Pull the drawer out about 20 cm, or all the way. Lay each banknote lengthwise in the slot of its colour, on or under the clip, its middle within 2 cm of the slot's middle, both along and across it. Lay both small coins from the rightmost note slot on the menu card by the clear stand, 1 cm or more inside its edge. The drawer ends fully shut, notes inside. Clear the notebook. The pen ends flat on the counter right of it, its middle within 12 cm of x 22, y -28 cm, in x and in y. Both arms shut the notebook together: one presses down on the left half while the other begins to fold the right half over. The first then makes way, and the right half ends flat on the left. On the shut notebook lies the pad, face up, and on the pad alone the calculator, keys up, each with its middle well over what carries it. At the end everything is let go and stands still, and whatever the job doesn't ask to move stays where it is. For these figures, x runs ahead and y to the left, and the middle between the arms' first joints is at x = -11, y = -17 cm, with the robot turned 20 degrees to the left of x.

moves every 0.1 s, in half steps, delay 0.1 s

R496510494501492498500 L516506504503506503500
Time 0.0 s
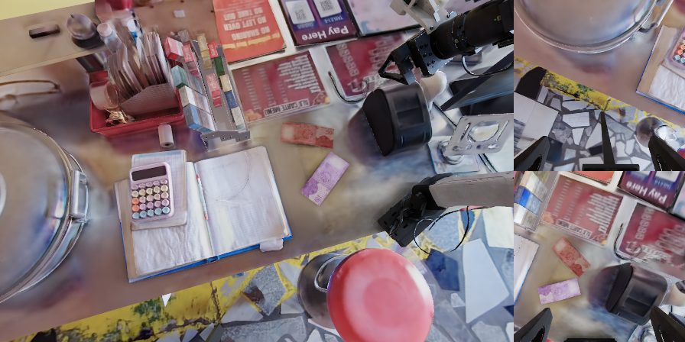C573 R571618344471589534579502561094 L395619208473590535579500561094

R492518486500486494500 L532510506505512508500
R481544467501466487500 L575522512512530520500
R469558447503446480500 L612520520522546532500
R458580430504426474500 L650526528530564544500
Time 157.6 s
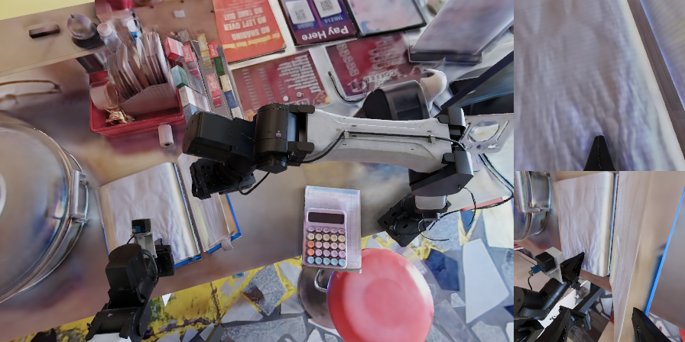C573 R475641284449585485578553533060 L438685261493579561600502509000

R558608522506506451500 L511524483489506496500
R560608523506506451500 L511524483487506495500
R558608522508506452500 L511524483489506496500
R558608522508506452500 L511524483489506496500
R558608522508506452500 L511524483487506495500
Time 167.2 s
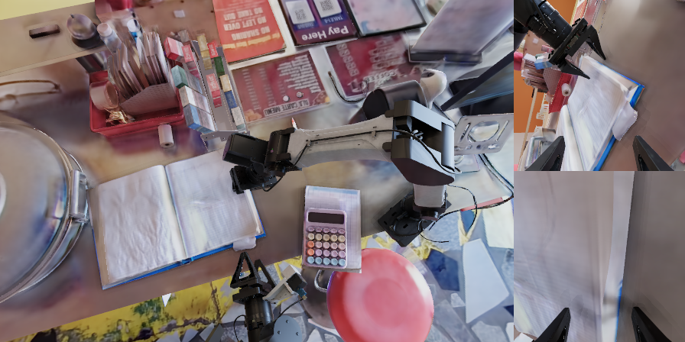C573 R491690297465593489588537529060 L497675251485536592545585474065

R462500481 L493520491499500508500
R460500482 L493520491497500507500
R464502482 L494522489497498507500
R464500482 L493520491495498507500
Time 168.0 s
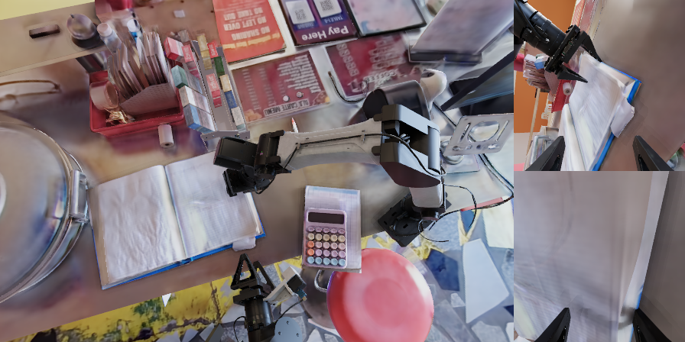C573 R487691296468594489589534529060 L496677250484535592541587474065

R466498483498498512500
R466498483498498512500
R467498485498498512500
R471498487496498511500
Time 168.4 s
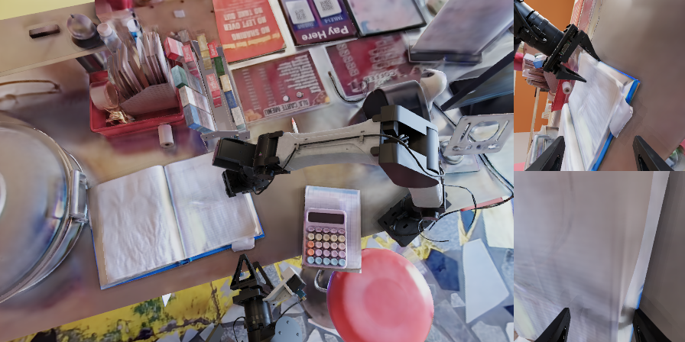C573 R486691295467594489589535529060 L496678250483536592541587473065

R478500491496498509500
R485500494498498506500
R491500496
R494500498
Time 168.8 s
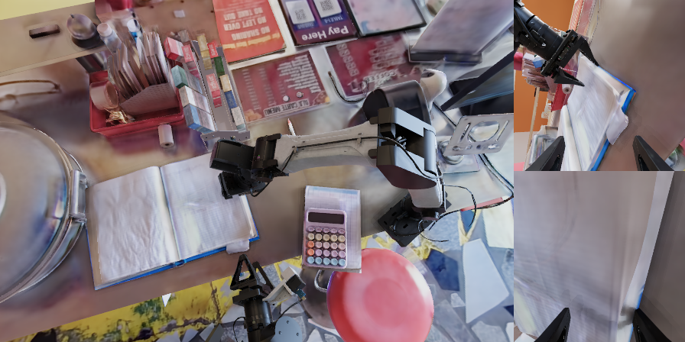C573 R484691294464593489588537529060 L496678250483536592541587473065

R496500499
hold
hold
hold
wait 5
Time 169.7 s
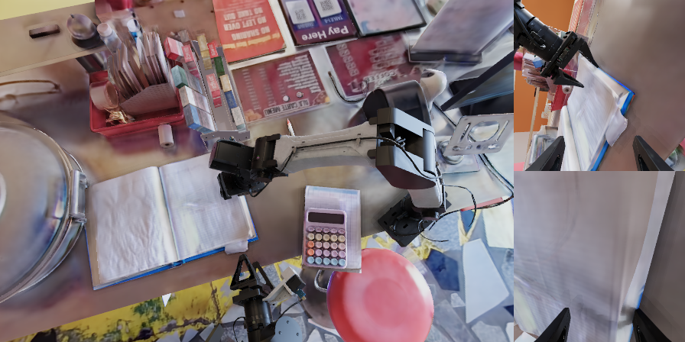C573 R483690294463592488587539530060 L496678250483536592541587473065

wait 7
R504500501 L491494496498498493500
R504498501 L479488494496494488500
R511484504 L445472481490484470481
R517470506 L418452475483474455481
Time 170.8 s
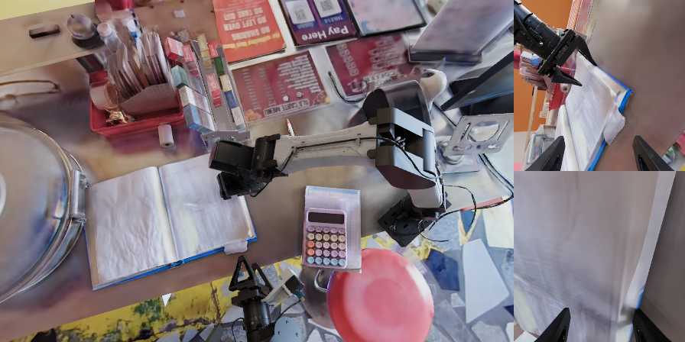C573 R483690293463592488587539530060 L494678249483538591544586472061

R527472508500502496485 L384440468477462437471
R537472510500502494485 L365446461469456430481
R544474513503504493479 L355480465461458429478
R548472514503504493487 L355510470456462431488
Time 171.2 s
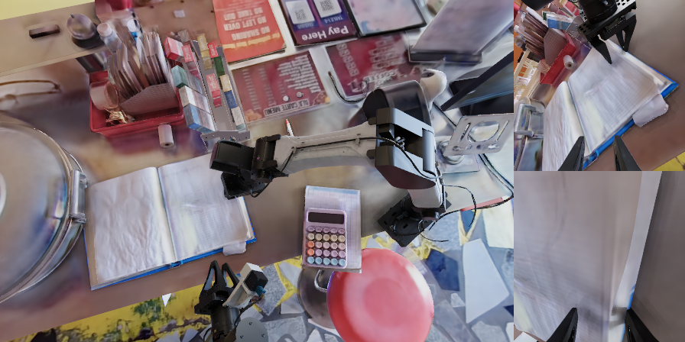C573 R484691293465593487588538529043 L476664248479548585573565481026

R554470516504504491481 L367536489456468436488
R557474518504506489486 L381540508461476435494
R562476522508506486481 L394532530468480434493
R567482522506506483488 L401526545475482432500
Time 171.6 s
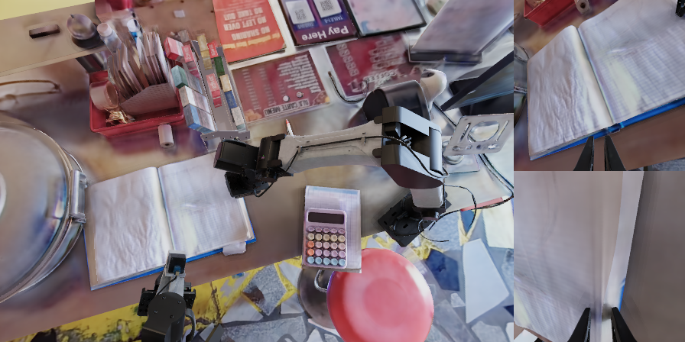C573 R486690293464592487588539529018 L447668247477570568593536494010

R563484520506506483494 L417532549481488439492
R561486519506506483500 L429536545486490443495
R557494520506506483500 L458548535491500458500
R554500521506506483500 L478556530496504473500
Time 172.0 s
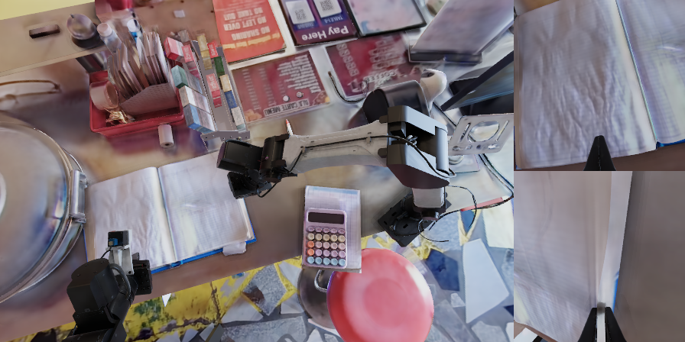C573 R488690293464592487588539529009 L428675253488582556599509508000

R552510520507506481500 L498550523501508486500
R550520519507506481500 L504538523507510492500
R545522517507506481500 L509526516510510497500
R538522517507506481500 L510524508507508498500
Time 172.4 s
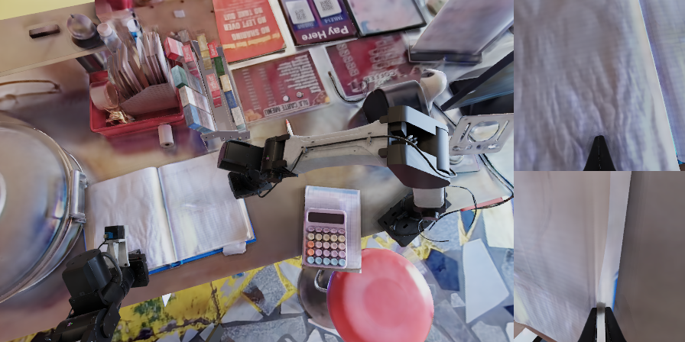C573 R488690293463592487587539529009 L426685255496585553600500509000

R538522519507506481500 L509520504506506500500
R537522521507506481500 L512526496503506499500
R535522520507506481500 L513528490499506497500
R537522521507506481500 L512530485494504498500
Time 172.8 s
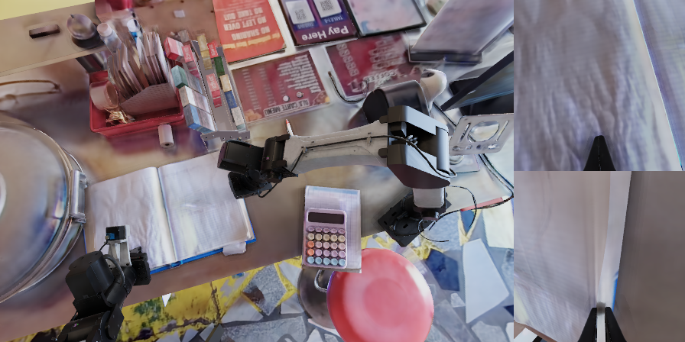C573 R488690293463592487587539529009 L426685257495581558600500508000

R537522521507506481500 L511530483493504497500
R537522521507506481500 L511530483491504496500
R538522519507506481500 L511530483491504496500
R538522519507506481500 L512530481489504496500
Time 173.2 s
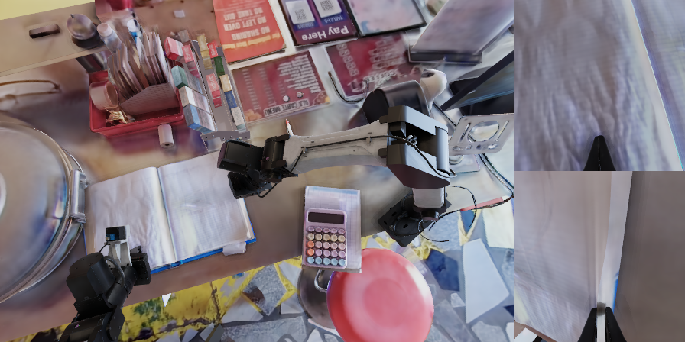C573 R488690293463592487587539529009 L426685257495580560600501508000

R537520516506506483500 L512530481489504496500
R535520514506506483500 L512530481489504496500
R534520513506504483500 L510528480489504496500
R532520512506504485500 L510528480489504496500
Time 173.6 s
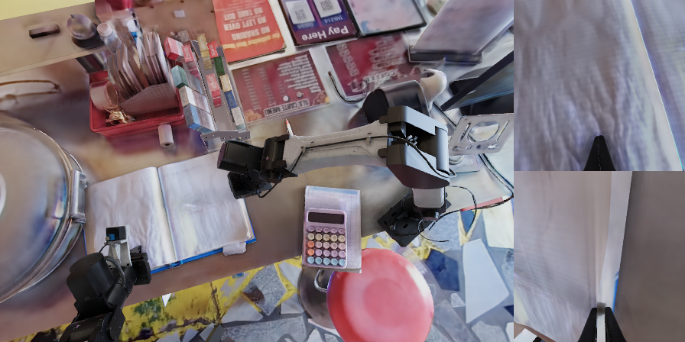C573 R488690293463592487587539529009 L426685257495580560600501508000

R532518512504504484500 L512528481489504496500
R532518512504504484500 L510528480489504496500
R532518512504504484500 L510528480489504496500
R532518512503504486500 L510528480488504498500
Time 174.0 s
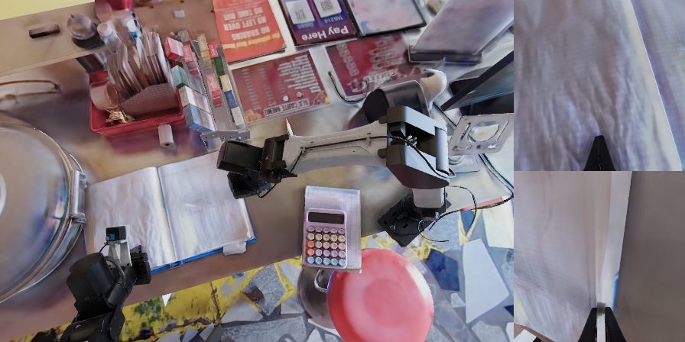C573 R488690293464592488588538529009 L426685257495580560600501508000

R530518512503504486500 L510528480488504498500
R531518510503504486500 L510528480488504498500
R531518510503504486500 L510528480488504498500
R531518510503504486500 L510528480486504497500
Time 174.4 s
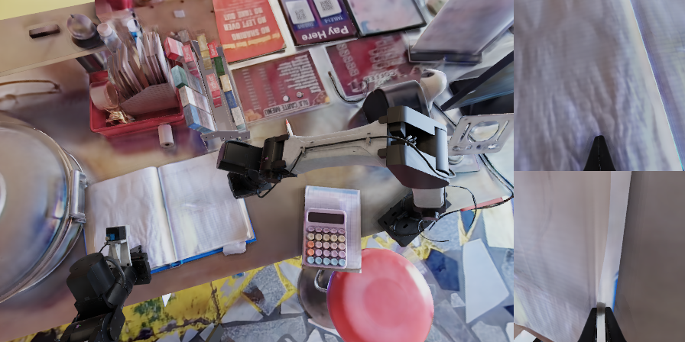C573 R488690293464592488588538529009 L426685257495580560600501508000

R531518510503504486500 L510528480486504497500
R531518510503504486500 L510528480488504498500
R531518510503504486500 L510528480486504497500
R531518510503504486500 L510528480486504497500
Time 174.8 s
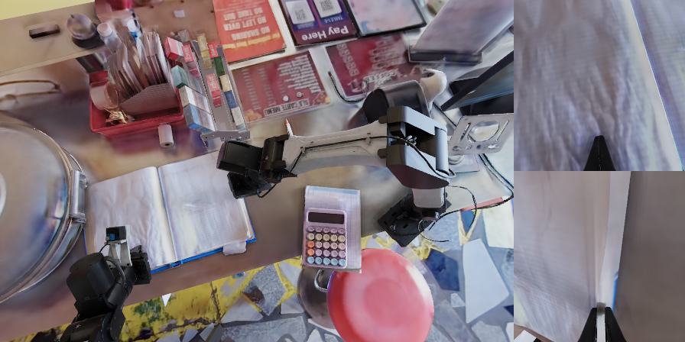C573 R488690293464592488588538529009 L426685257495580560600500508000

R531518510503504486500 L511528478486504497500
R531518510503502486500 L510528480486504497500
R531518510503502486500 L510528480486504497500
R531518510503502486500 L511528478486504497500
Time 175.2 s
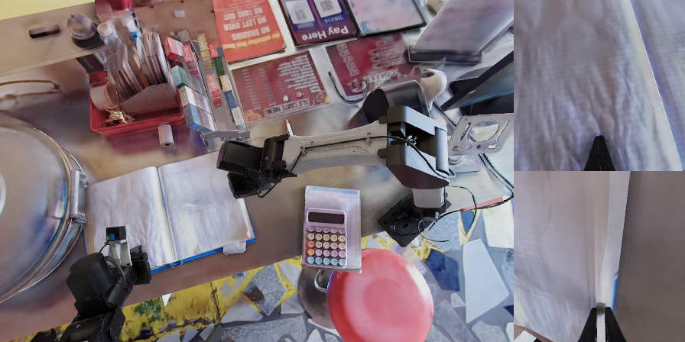C573 R488690293464593488588538529009 L426685257495579560600500508000

R531518510503504486500 L511528478486504497500
R531518510503504486500 L511528478486504497500
R531518510503502486500 L511528478486504497500
R529518509503502486500 L511528478486504497500
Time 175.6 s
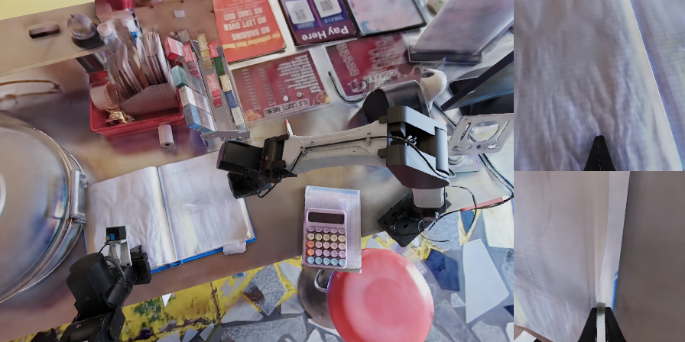C573 R488690293464593488588538529009 L426685257495579561600500508000

R529518509503502486500 L511528478486504497500
R529518509503502486500 L511528478486504497500
R529518509502504488500 L511528478486504497500
R529518509502502488500 L511528478486504497500
R529518507502502488500 L511528478486504497500
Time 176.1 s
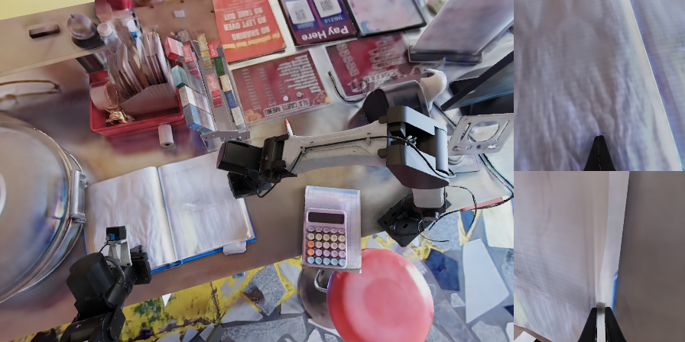C573 R488690293464593489588538529009 L426685257495579561600501507000

R529518507502502488500 L511528478486504497500
R529518507502502488500 L511528478486502497500
R529518507502502488500 L511528478486502497500
R529518507502502488500 L509528478486502497500
R529518507502502488500 L509528478486502497500
R529518507502502488500 L509528478486502497500
R529518507502502488500 L511528478486502497500
R529518507502502488500 L509528478486502497500
R529518507502502488500 L509528478486502497500
R529518507502502488500 L511528478486502497500
R529518507502502488500 L509528478486502497500
R529518507502502488500 L509528478486502497500
R529518507502502488500 L509528478486502497500
R529518507502502488500 L509528478486502497500
R529518507502502488500 L511528478486502497500
R529518507502502488500 L509528478486502497500
R529518507502502488500 L509528478486502497500
R529518507502502488500 L511528478486502497500
R529518507502502488500 L509528478486502497500
R529518507502502488500 L509528478486502497500
R529518507501502487500 L509528478486502497500
R529518507501502487500 L509528478486502497500
R529518507501502487500 L509528478486502497500
R529518507502502488500 L509528478486502497500
R529518507502502488500 L511528478486502497500
R529518507501502487500 L509528478486502497500
R529518507501502487500 L509528478486502497500
R529518507501502487500 L509528478486502497500
R529518507501502487500 L509528478486502497500
R529518507502502488500 L509528478486502497500
R529518507502502488500 L509528478486502497500
R529518507501502487500 L509528478486502497500
R529518507501502487500 L509528478486502497500
R529518507501502487500 L509524478486502497500
R528518506501502487500 L508520479486502497500
R526520506501502487500 L506502483486502497500
R524520505501502487500 L505486487486502497500
R522520504502502488500 L507468492488502498500
R520522503502502488500 L508452497491502496500
R536522506502502488500 L526452506
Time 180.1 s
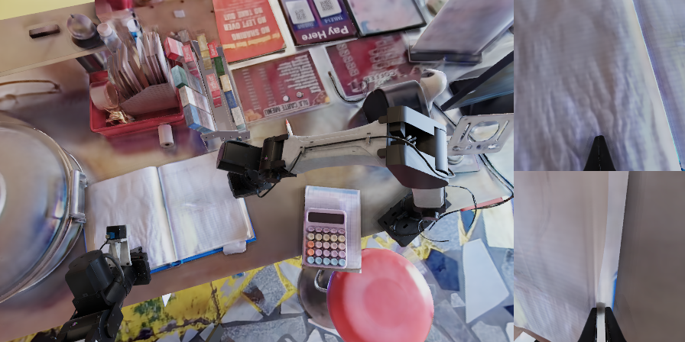C573 R488690294465593489588537529009 L426685256497583556600499507000

R553522508502502488500 L543452517
R574522509502502488500 L556452528510502502500
R594522511501502486500 L557452535512498502500
R611522513499502480500 L552452537514494503500
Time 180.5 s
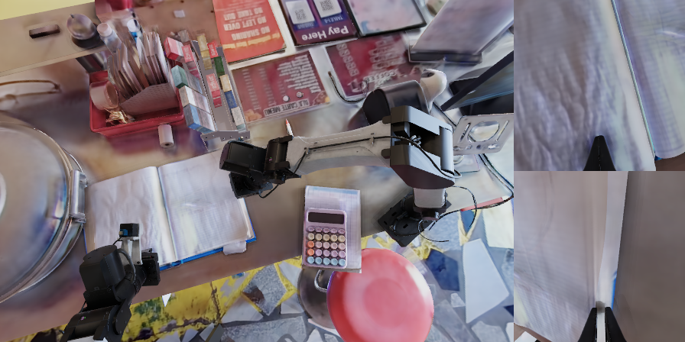C573 R489690294461592491587540529009 L434685255500586551600498503000

R619522509497500480500 L551452539514492503500
R500500500500500500500 L500500500500500500500
R500500500 L500500500
R479500494 L489498500
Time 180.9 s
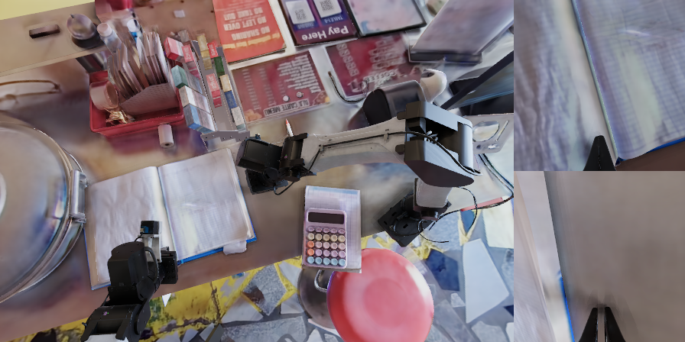C573 R499693298467594495591533526008 L443685256502587550600498501000

R487500490496498505500
R475498486495498507500 L496498500
R475498488497498507500 L496498500
R475498488497496507500 L496498500
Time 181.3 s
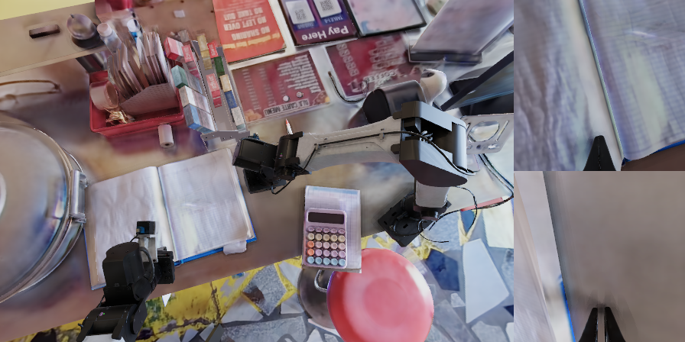C573 R498693298469595495592531526008 L442685256502586550600497501000

R478500489496496509500 L496498500
R478498489496496509500 L496498500
R477498487496496509500 L496498500
R477500487496496509500 L496498500
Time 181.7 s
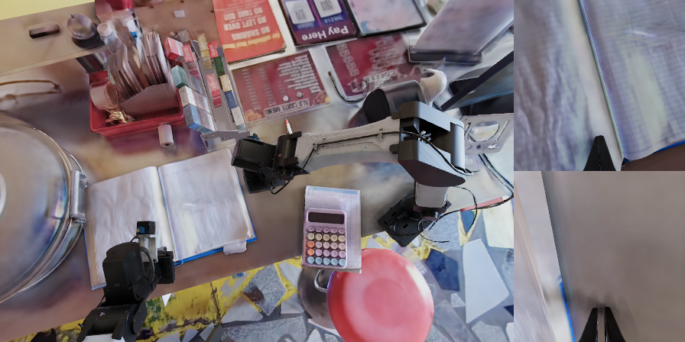C573 R498693298470595496592530526008 L442685256502587550600497501000

R476498489496496509500 L496496500
R476498489496496511500 L496498500
R476498489496496511500 L496498500
R476498489496496511500 L497498501
R477498487496496509500 L497498501
R477498487496496509500 L497498501
R477498487496496509500 L497498501
R476498489496496511500
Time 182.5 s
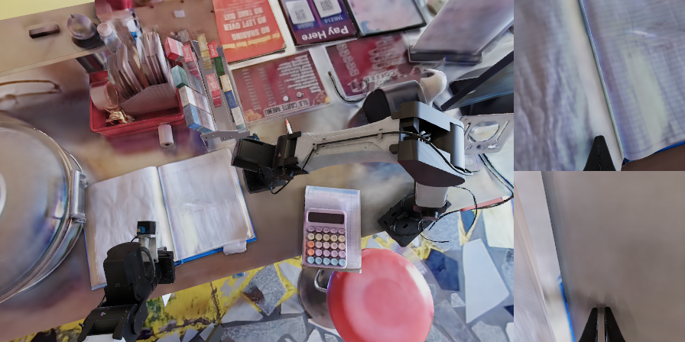C573 R498693298470595496592530526008 L442685256501587550600498501000

R476498489496496511500
R476498489496496511500
R477498487496496509500
R477500487496496509500
R477498487496496509500
R476498489496496511500
R476498489496496511500
R476498489496496511500
R477498487496496509500
R477500487496496509500
R477498487496496509500
R476498489496496511500
R476498489496496511500
R477498487496496511500
R477498487496496509500
R477498487496496509500
R477498487496496509500
R476498489496496511500
R476498489496496511500
R476498489496496511500
R477498487496496509500
R477498487496496509500
R477498487496496509500
R476498489496496511500
R476498489496496511500
R476498489496496511500
R477498487496496511500
R477498487496496509500
R477500487496496509500
R477500487496496509500
R476498489496496511500
R476498489496496511500
R476498489496496511500
R477498487496496509500
R477500487496496509500
R477498487496496509500
R476498489496496511500
R476498489496496511500
R476498489496496511500
R477498487496496509500
R477500487496496509500
R477498487496496511500
R476498489496496511500
R477498487496496511500
R477500487496496511500
R477498487496496511500
R477500487496496509500
R477500487496496509500
R477498487496496511500
R476498489496496511500
R477498487496496511500
R477498487496496509500
R477498487496496509500
R477498487496496511500
R476498489496496511500 L498496499
R475496486496496511500 L498494499
R474496484494494510500 L487482499
R472492483492494510500 L475468499
R469490481490492509500 L454468503506498502500
R466486476488490508500 L439470513514498503500
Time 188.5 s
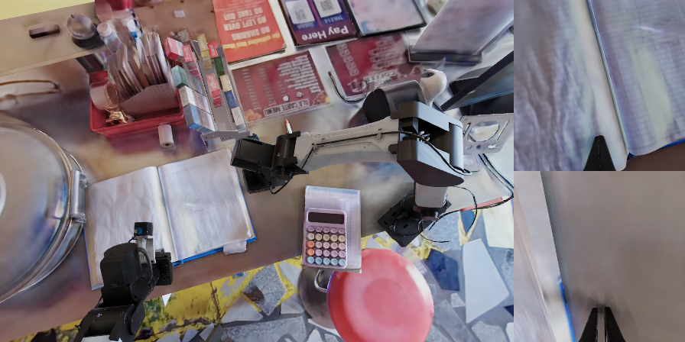C573 R498693298471596495592529526008 L439685255499588548600499504000

R463486475487490510500 L441480520518500505500
R457486473487488512500 L448488523520502503500
R451488470488488515500 L471502521516506502500
R444490468487488516500 L488516515513508501500
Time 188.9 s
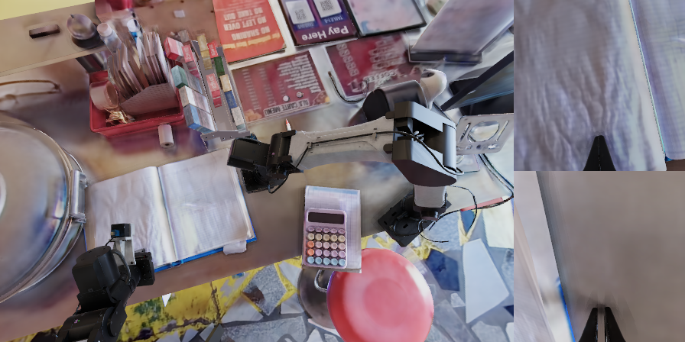C573 R498693298476597495593525526008 L428683255494585552600501510000

R439492468488490519500 L505524510509510499500
R438494467488490519500 L513530505508510497500
R436494465488490519500 L516528504506508496500
R435494462488490519500 L516522504506508496500
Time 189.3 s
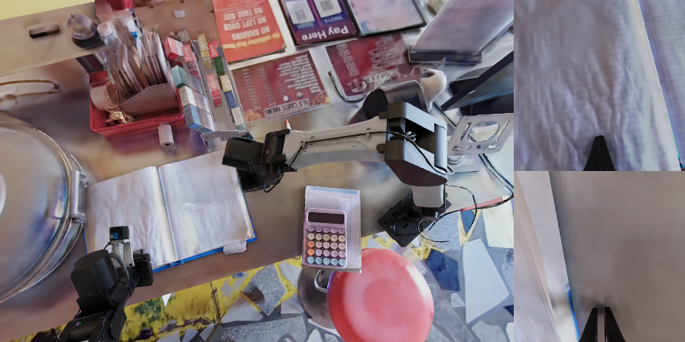C573 R495693299476597495593524526008 L427685255493584554600502509000

R434494460488490519500 L514522501503508497500
R436494456486492518500 L513522499500508496500
R440494455486492518500 L514522497498508495500
R500500500500500500500 L500500500500500500500
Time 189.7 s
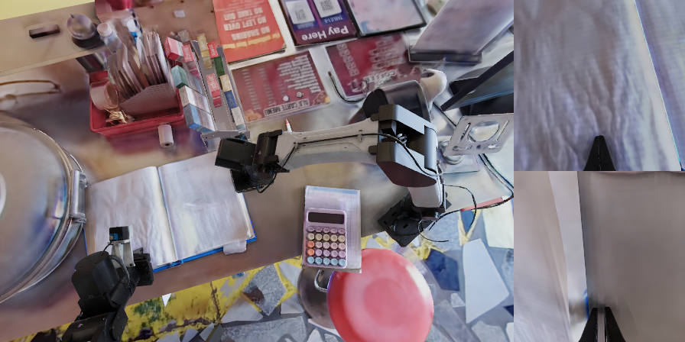C573 R492693299476597495593525527008 L427685256493582557600503509000

R500500500500500500500
hold
R500500496
R498500495
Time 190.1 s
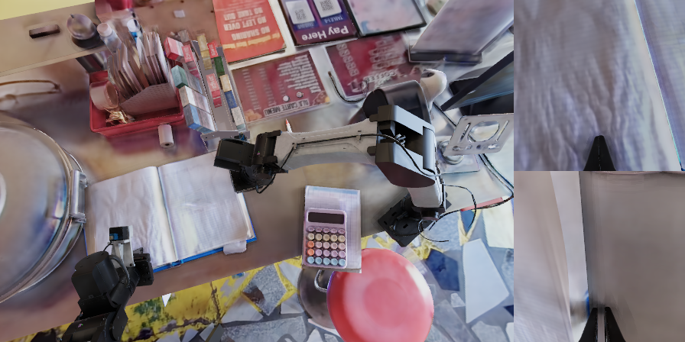C573 R491693299476597496593524527008 L427685256493582557600503509000

R500496496 L502498501
R500492496 L502492501
R501476496 L502476501
R501460496 L502460501
R501450496 L501452503
R497440490495498507500 L501446509
R484438485491496512500 L499456513506502500500
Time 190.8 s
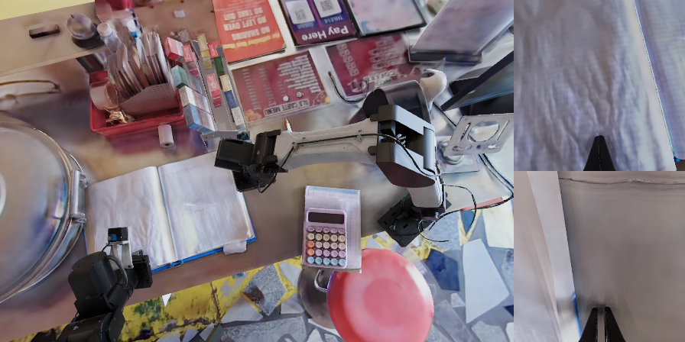C573 R495693300482598500595517526008 L427683254493584554600502509000

R474438484491496518500 L500470511
R466438483489496522500 L500478511
R458438482491496524500 L499478513506502500500
R456438481490496526500 L498476516508502501500
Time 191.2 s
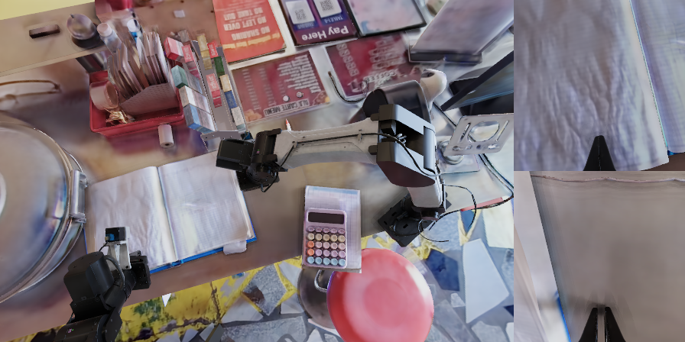C573 R498693301487599500596512526008 L427681254493584554600502509000

R455438483490496526500 L498478516508500501500
R453440482490496526500 L499482513506500500500
R457444483491496524500 L499490508
R467460485493496519500 L500496504
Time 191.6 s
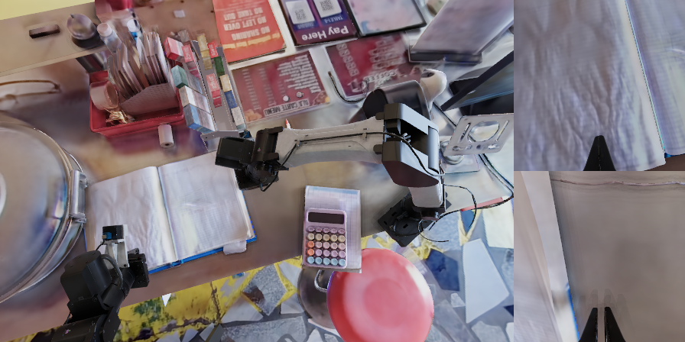C573 R496689300483599499595517526008 L427678255493583556600502509000

R483484489494496510500
R492504493
R500510496
R501510498
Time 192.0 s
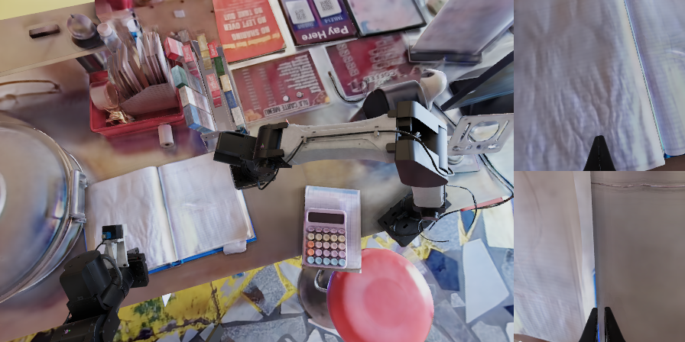C573 R492684299476597495593524526008 L427678256493583556600503509000

R504510500
R504510500
R506510500
R506510500
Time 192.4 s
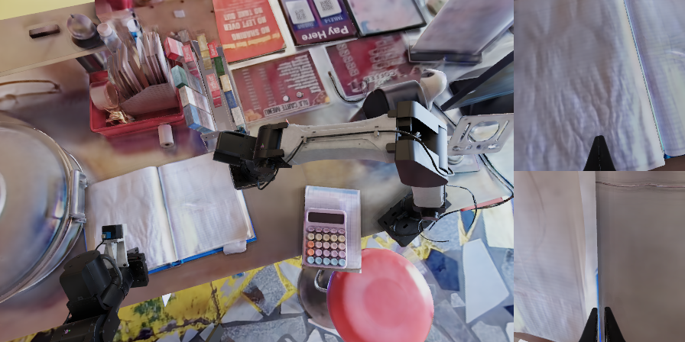C573 R492684299475597495593525527008 L427678256493582556600503509000

R506510502
R506510500
R506510500
R504508500
R501506503
R501504503
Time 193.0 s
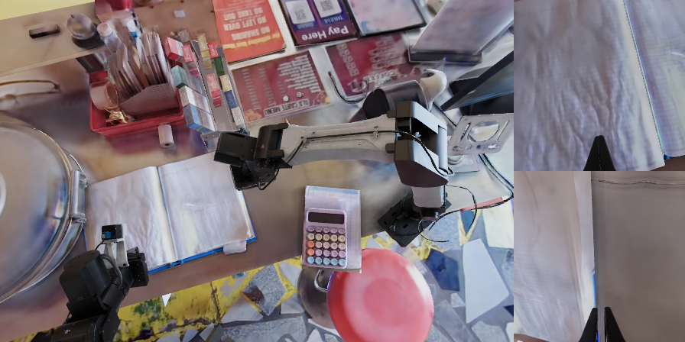C573 R493685299476597495593524527008 L427678256493582556600502509000

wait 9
R499502497 L500504500
R499502497 L500506500
R500508494497498503500 L503520503499506497500
R499512491496498505500 L505538504498508495500
